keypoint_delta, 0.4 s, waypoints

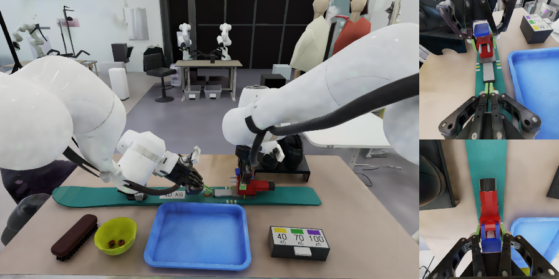R 115 520 653, -6 100 1, 0 1 -100, 45. L -7 557 651, 79 62 1, 0 0 -100, 0. Camera 590, 0 47 88, 100 0 0

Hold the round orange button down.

R469500499499501459499500540 L500502500499501494499501503
